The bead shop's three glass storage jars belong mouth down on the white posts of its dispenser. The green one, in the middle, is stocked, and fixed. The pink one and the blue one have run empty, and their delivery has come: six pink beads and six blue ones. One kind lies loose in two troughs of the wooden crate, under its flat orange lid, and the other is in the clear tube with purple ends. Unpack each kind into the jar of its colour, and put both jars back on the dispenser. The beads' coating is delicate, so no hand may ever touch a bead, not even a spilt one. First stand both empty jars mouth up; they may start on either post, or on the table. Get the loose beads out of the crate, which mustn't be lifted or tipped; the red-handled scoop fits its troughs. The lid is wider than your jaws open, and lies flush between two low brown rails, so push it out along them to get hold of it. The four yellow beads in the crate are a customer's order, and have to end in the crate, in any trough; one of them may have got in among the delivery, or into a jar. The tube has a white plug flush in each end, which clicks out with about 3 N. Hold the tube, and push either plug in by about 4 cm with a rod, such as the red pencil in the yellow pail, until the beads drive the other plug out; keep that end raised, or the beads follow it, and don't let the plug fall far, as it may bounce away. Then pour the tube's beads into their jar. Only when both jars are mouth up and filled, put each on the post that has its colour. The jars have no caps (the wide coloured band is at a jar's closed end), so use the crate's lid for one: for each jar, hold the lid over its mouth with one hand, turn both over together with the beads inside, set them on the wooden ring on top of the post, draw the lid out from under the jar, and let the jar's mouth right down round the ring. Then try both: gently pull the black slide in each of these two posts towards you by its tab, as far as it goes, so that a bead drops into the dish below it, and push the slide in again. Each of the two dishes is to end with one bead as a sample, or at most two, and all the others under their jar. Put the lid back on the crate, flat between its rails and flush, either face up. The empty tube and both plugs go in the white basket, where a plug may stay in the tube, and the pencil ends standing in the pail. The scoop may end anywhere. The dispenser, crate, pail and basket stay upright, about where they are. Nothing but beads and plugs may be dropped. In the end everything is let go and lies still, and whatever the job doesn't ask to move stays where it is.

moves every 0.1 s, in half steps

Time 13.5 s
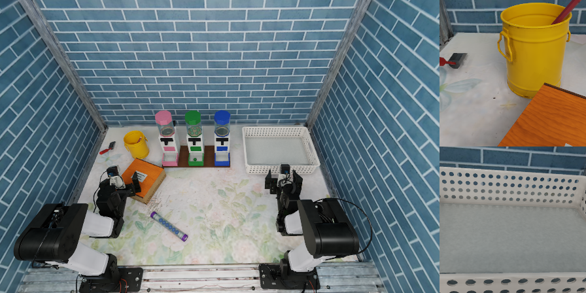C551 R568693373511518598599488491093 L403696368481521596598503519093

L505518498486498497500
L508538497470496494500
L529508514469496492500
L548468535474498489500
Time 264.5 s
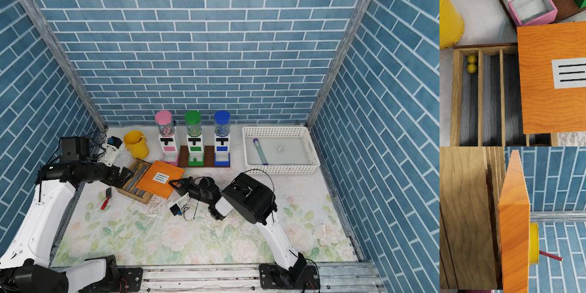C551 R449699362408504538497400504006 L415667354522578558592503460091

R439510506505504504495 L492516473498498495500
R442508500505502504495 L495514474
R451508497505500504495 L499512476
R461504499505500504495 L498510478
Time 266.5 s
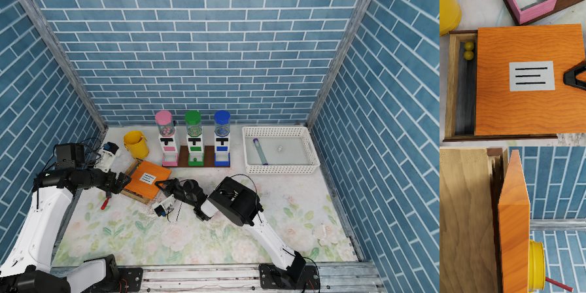C551 R435702362408502539499400501006 L413669350524578558592501461091

R501492503
R501492503
R501496503
hold
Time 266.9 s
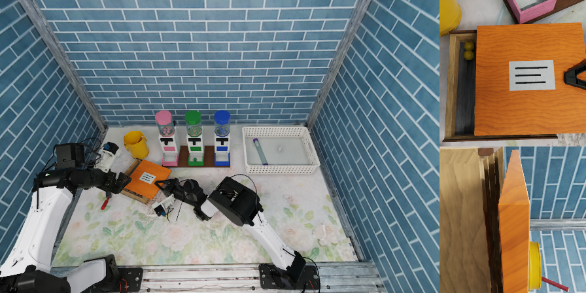C551 R435701362408500540500400500006 L413669350524578558592501461091

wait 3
R502498501
R501498498
R502500496499498502495
R502502494
R500508494
R501516492
R500524494
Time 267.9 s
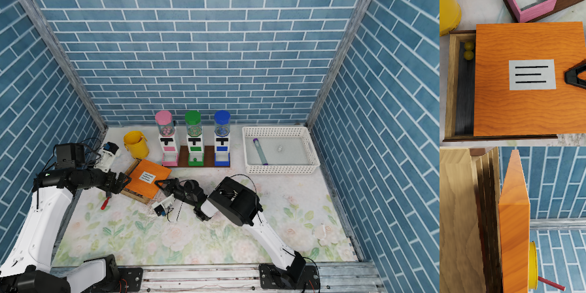C551 R435701362408499540501400500006 L413669350524578558592501461091

R500528494
R500524494
R500516494
R500514496
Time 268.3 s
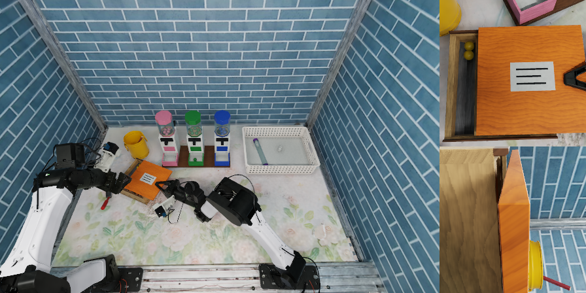C551 R435703362408498540501400499006 L413669350524578558592501461091

R498514495
R498514495
R498514495
R499514493
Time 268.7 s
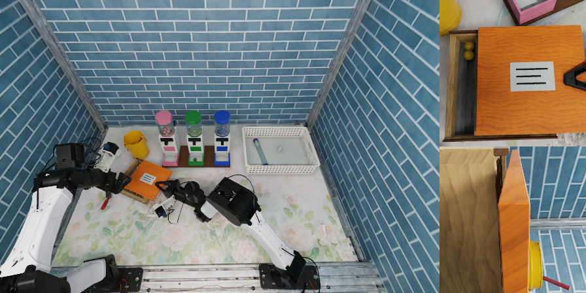C551 R435703362408498540502400499006 L413669350524578558592501461091

R500514496
R500514496
R500514496
R500512496
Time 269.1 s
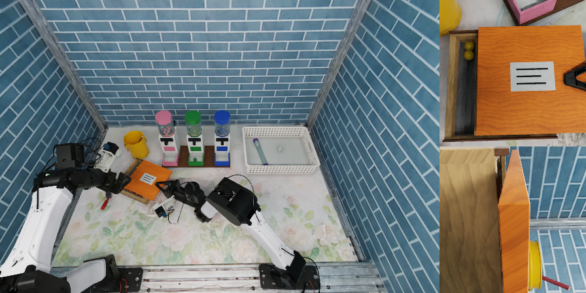C551 R435703362408498540502400499006 L413669350524578558592501461091

R499512497
R499512497
R499512497
R499512497
R499512497
R501512498
R499512497
R499512497
R499510497
R499510497
R499510497
R501510498
R501510498
R501510498
R501510498
R501510498
R500512496
R500514496498498495495
R499516493498498495495
R499518491496498494495
R499518491496498494495
R499518491496498494495
R499518493496498494495
R499518491496498494495
R499518493498498495495
R499516493498498495495
R500514494
R500512494
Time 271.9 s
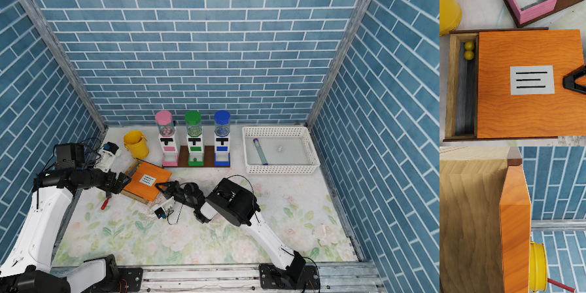C551 R435704361408499539501400500006 L413669350524578558592501461091

R503506499
R503506499
R503506499501498498540
R503506499501498498540
R502498501502500501528
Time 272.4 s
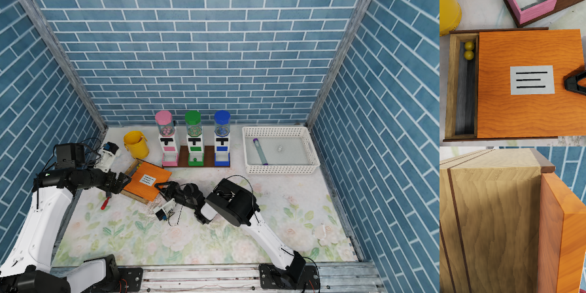C551 R435708360408504538497400503044 L413669350524578558592501461091

R501478507506500507500
R501478507506500507500
R501478507506500507500
R501478509506502507500
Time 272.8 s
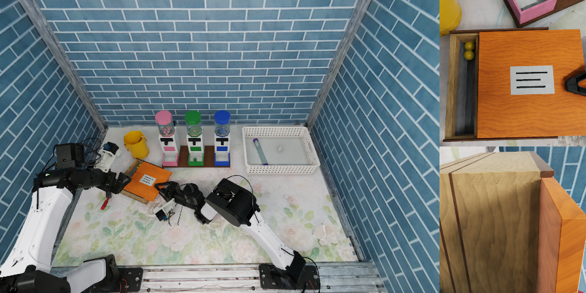C551 R435708359407504537497400503046 L413669350524578558592501461091

R511476505506502507500
R522472498507502505500
R548474489504502502500
R568476482499504497500
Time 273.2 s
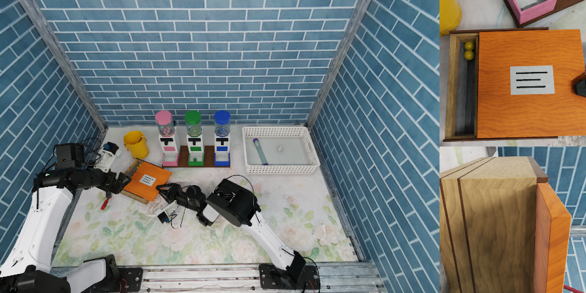C551 R437707357407503537498400502046 L413669350524578558592501461091

R580478485491508496500
R584476500484514498500
R579470519475522503500
R569464532469528507500
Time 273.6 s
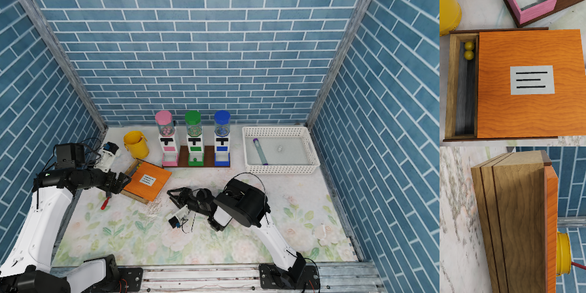C551 R450709352408513538492401513046 L413669350524578558592501461091

R557454545464534514500
R554446554465538518500
R552438558465542522500
R553434560466544525500
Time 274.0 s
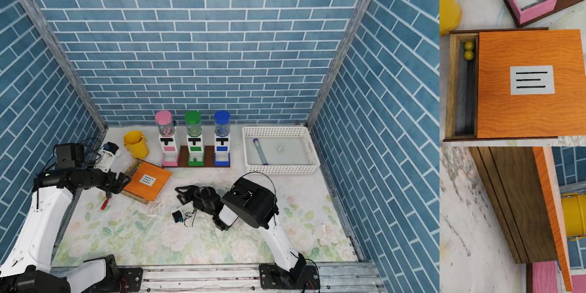C551 R458709356414521547497406535046 L413669350524578558592501461091

R553428560467546528500
R553426560468548530500
R556426559470548531500 L508504512502496501489
R558428558470548531500 L516508524506494502489
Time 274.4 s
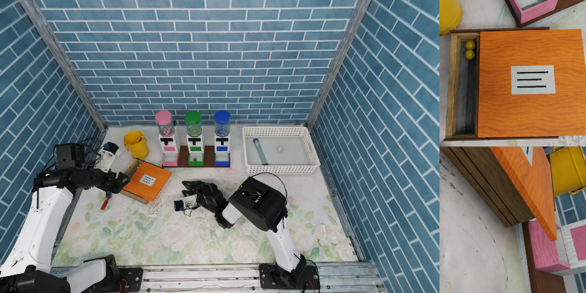C551 R464706361423525558511415552046 L413669351523578558592502461084

R555430555475546531500 L538522528506500500464
R552432552479544530500 L555540529504504500469
R546434547484540528500 L561552525501504498484
R545436544487536527500 L565554526500504500467
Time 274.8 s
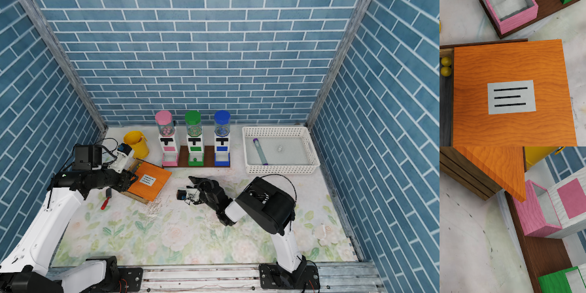C551 R470704365431529567527425560046 L423674353526578558590503456044

R545434544489536528500 L563556530500504500467
R545430544491536529500 L566560529498504499483
R537432537497530524500 L548548526
R537430537497530524500 L549546522501500498486
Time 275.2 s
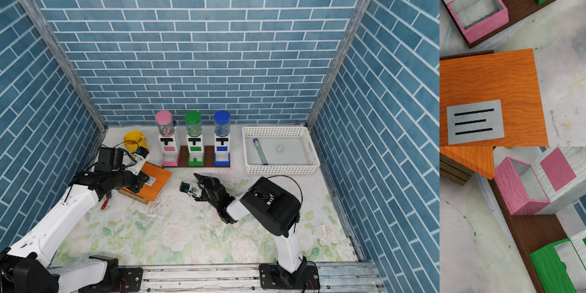C551 R474703368438532572539433563046 L434681355529578555587502451015

R538428539498532525500 L556548523501502498486
R542426541498534527500 L568560519501504498495
R536424538500530526500 L553554517498502499500
R537422541499532528500 L552556517500502500496
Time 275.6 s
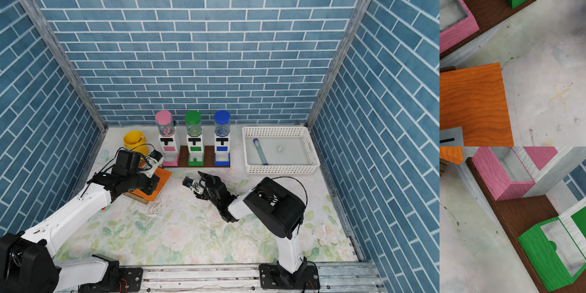C551 R478702371444534576549440563046 L444688357531579553585501447001

R540420544499536530500 L553556517501502498500
R540418544498538532500 L557564513500504500500
R544410550498542536500 L539576510497500501500
R549404555499548540500 L520582508497498501500
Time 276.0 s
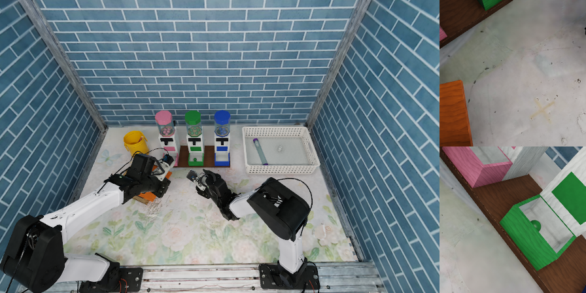C551 R483701374453537580562450560046 L452696358533580550583501444000

R556402558498552542500 L495578507496492500500
R558402558497554544500 L483572504495490502500
R561404557499556545500 L472548510497488501500
R562406555502556544500 L465532516500486500500
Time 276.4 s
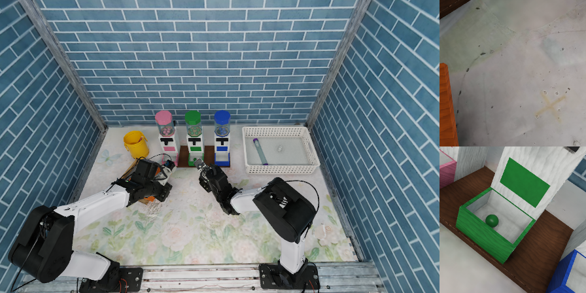C551 R488698379464538585578462550046 L451704357531582549584500445000

R562408553503556545500 L456524519500484500500
R565406552505556545500 L456522517500484500500
R563404552508556544500 L456524512497484501500
R558402548511552541500 L460524508496486500500
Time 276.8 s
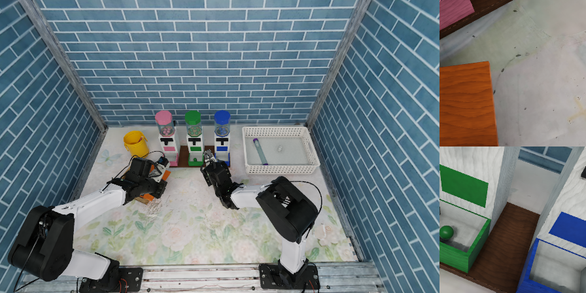C551 R496695385480540590593479530046 L444704362528580553588501453000

R551406540514544536500 L464526505495488502500
R546410536515538532500 L469526502495490502500
R541410532517532528500 L472526499495490502500
R537408532518528525500 L475526498495490502500
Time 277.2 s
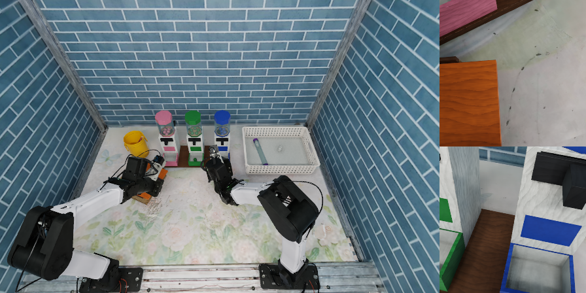C551 R500693387489540591598488517046 L441704363526580554590500456000

R533408531519526523500 L475526498495492502500
R529408529520524521500 L477526497495492502500
R527408528520522521500 L477526497495492502500
R527408528520522519500 L477526497495492502500
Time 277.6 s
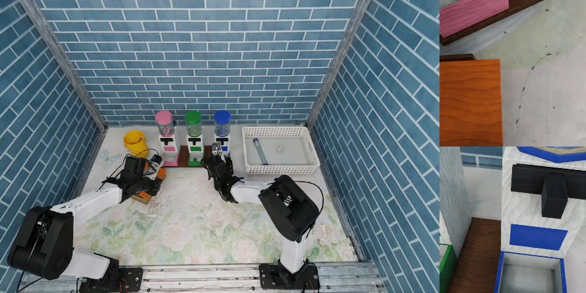C551 R501692389493540591599492512046 L439704363525580555591500458000

R525410528521520517500 L480526496495492502500
R523414524520518515500 L483526495494494504500
R522418520519514512500 L485528494494494504500
R520422519519514512500 L488528493494496504500
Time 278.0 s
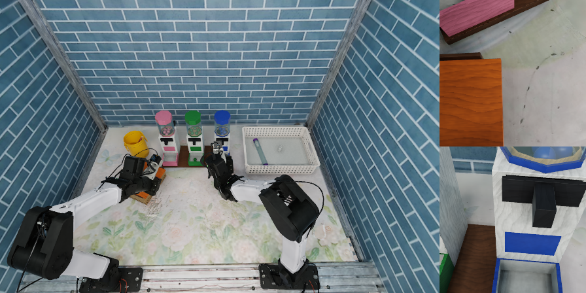C551 R502690390495539592599494508046 L438704364525580555591500459000

R520422519519514512500 L488528493494496504500
R518420518519512512500 L488526493495496502500
R516428515517510511500 L488524493495496502500
R511446511514508508500 L491518496
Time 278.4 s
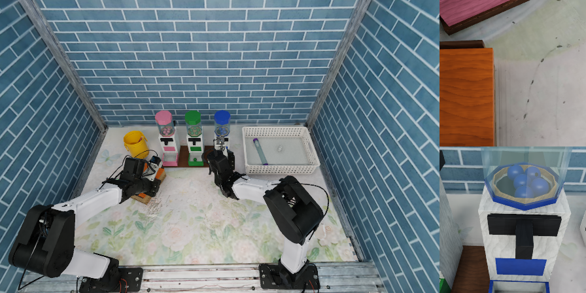C551 R504682392498534594600498503046 L437707363523581554592500460000

R504474506509504504500 L494508498
R499496502
R497504501
R498508499
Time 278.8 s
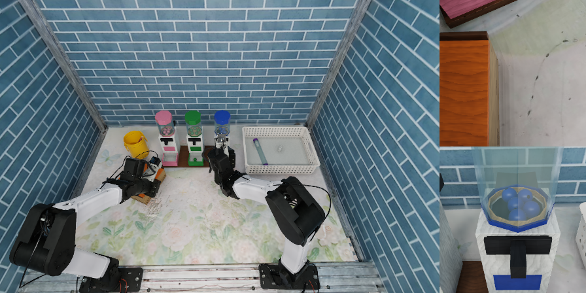C551 R505679393499530595600500501046 L436708363522582553592500461000

R498510499
R499510497
R499512497
R499514497
R499512497
R499512497
R499512497
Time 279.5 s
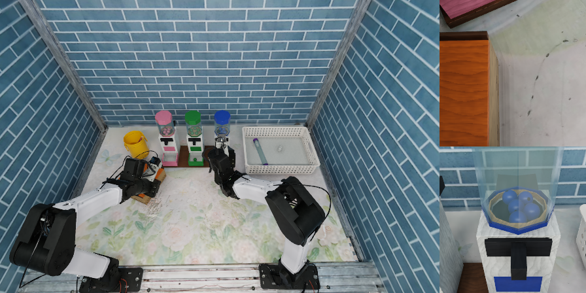C551 R505679393499530596600500501046 L436708363522582553592500461000

R499512497
R498508499
R498506499
R497506501
R497504501
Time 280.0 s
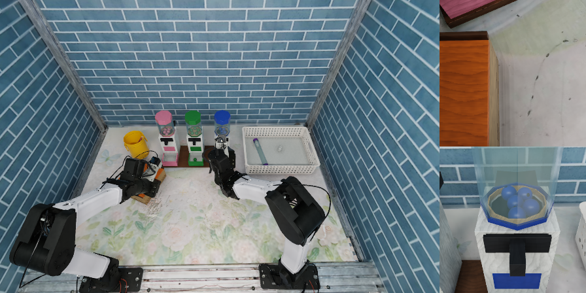C551 R505680393499530595600499502046 L436708363522582553592500461000

R498504499
hold
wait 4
R497500507499498502500 L504500495497502501500
R496502516 L507502492
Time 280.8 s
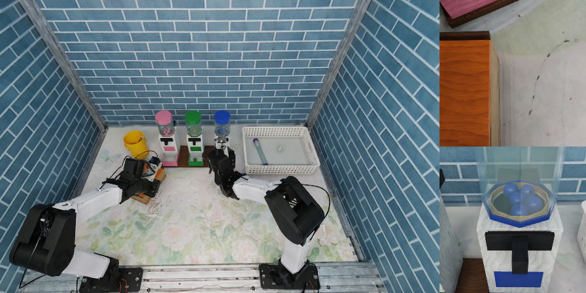C551 R504681393498531595600499503046 L436707363522582553592500461000

R497508533 L514496486495504502500
R500510552 L520490482493506501500
R500504563 L525464497502504501514
R500496565 L528436516513502501506
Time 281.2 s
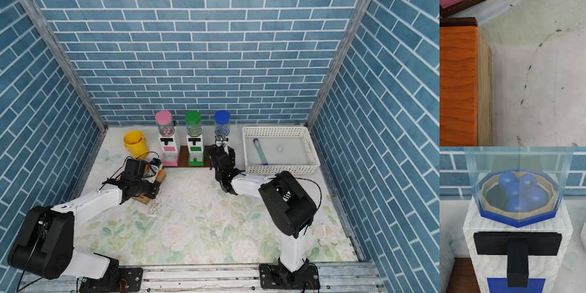C551 R505686399499534594600498502046 L437706361521583552592501460005

R496488548506500502500 L524432527515500500500
R496484537507500503500 L519424542524494499504
R495484528506500502500 L515426549531490498509
R498484527506500502500 L515436547529490499505
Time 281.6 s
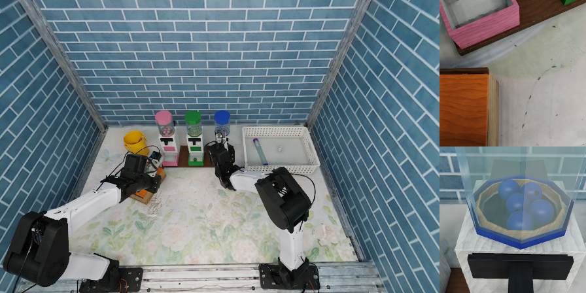C551 R505687403498533594600497503046 L439699365520578559593504463011

R500482522505502504500 L516430561538484496513
R500482517505502504500 L516428573546480493513
R499482513505502504500 L517424580552474489519
R499484513505500504500 L514428581553472487513
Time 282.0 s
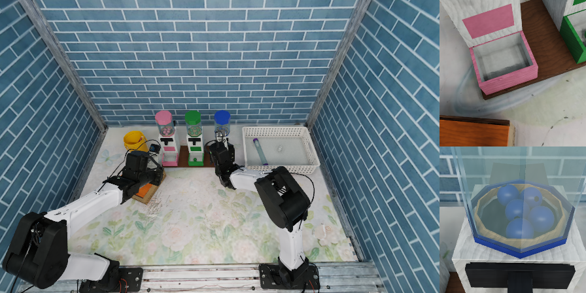C551 R505687404498533594600497503046 L440689374515564576596509474032

R499484513505500504500 L512440576551470486515
R499484513505502504500 L509452573547470485509
R500486511 L509460568546470482507
R500488506 L510458567544472481500
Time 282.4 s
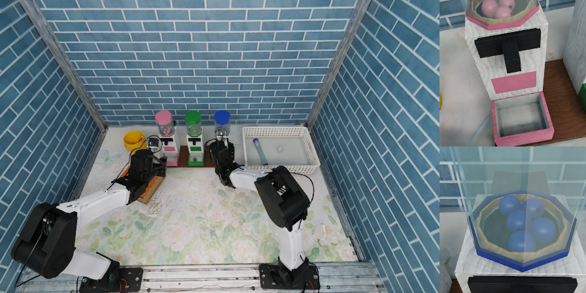C551 R504685406498532595600499503046 L441684383506546589599507489045

R501494503 L515468564537478483500
L517478563532482485500
L516486567524488488500
L515484569519492490500
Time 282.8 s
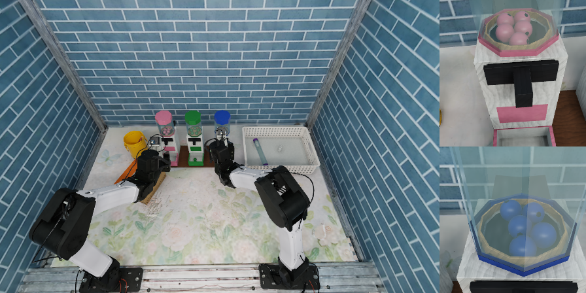C551 R504685406498531595600499503046 L442686391500537593600503499045

L516476561518496492500
L515478554516498493500
L507488546510498496500
L504494543508498497500
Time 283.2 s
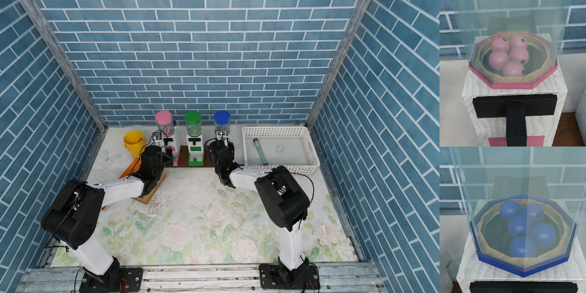C551 R504685406498531595600499503046 L443685397500533594600501500045

L506496539505500498500
L509496536505500498500
L511494531505502498500
L512496529505502498500
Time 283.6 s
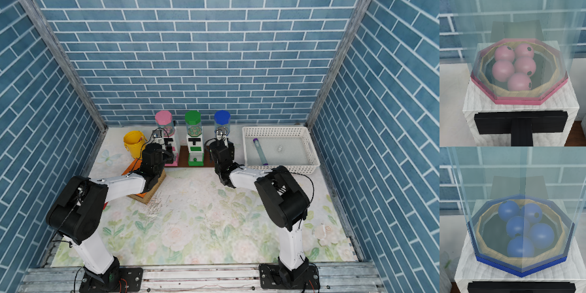C551 R504685406498531595600499502046 L442685400498533594600501501045

L509498530
L511498532
L510498528505502498500
L512494522505502498500
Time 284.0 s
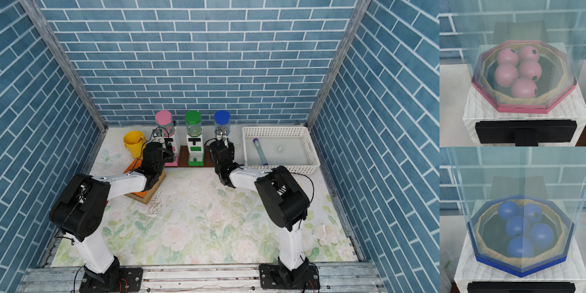C551 R504684406498531595600499502046 L442686402497533594600501502045

L512492518505502498500
L513492516505504498500
L513494516505504498500
L513494516505504498500
L509494515
